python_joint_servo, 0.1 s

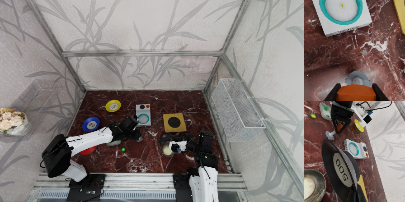R joints -10 32 29 -40 -55 -88, 194 -203 199, 58 72 -38, 67 -16 72, 3. L joints -49 91 59 -28 -2 -35, 258 26 91, 34 -32 -88, -26 -93 24, 44. Camera -107 -85 905, 63 1 -78, 1 -100 -1
right.servo_j([-0.182, 0.551, 0.509, -0.690, -0.968, -1.531])
right.gripper.move(0.003)
left.servo_j([-0.848, 1.595, 1.022, -0.497, -0.041, -0.615])
left.gripper.move(0.044)

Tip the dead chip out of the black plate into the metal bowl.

right.servo_j([-0.276, 0.528, 0.578, -1.043, -0.928, -1.525])
right.gripper.move(0.000)
left.servo_j([-0.862, 1.517, 0.909, -0.370, -0.073, -0.366])
left.gripper.move(0.000)
